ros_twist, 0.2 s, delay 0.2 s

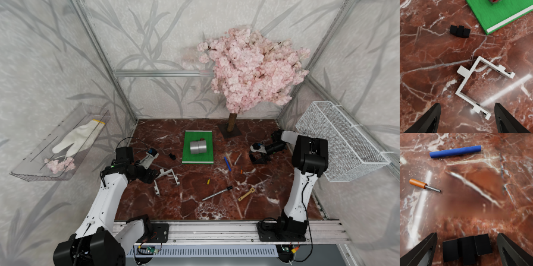R 384 -275 26, -4 71 -70, 100 6 -1, 72. L 252 303 128, 43 -27 -86, -51 -86 1, 70. Camera -54 58 797, 64 0 -77, -1 -100 0

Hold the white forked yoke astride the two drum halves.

right_twist: {linear: {x: -0.024, y: -0.008, z: 0.110}, angular: {x: -0.02, y: 0.04, z: -0.33}}
right_gripper: {position: 0.073}
left_twist: {linear: {x: 0.019, y: 0.003, z: -0.094}, angular: {x: 0.25, y: 0.22, z: -0.81}}
left_gripper: {position: 0.027}
